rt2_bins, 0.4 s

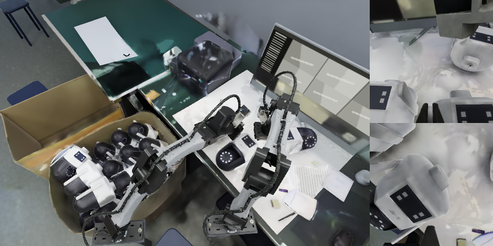R 301 -384 177, 12 10 -99, -10 -99 -11, 0. L 370 -320 188, 41 -78 -48, -89 -46 -1, 7. Camera -126 -44 981, 55 -3 -83, -7 -100 -1

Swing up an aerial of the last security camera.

0 128 128 128 128 128 128 255 129 126 126 128 128 128 255
